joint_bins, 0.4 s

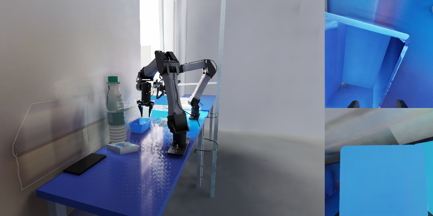R joints 28 62 52 -48 3 42, 246 -183 160, 48 20 -85, -17 -93 -32, 77. L joints -44 107 86 -70 -3 33, 255 87 93, 2 7 -100, -97 -23 -3, 41. Camera -152 1117 350, 27 -94 -19, -96 -28 0

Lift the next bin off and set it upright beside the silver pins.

154 128 122 159 130 163 97 143 126 128 117 134 113 116
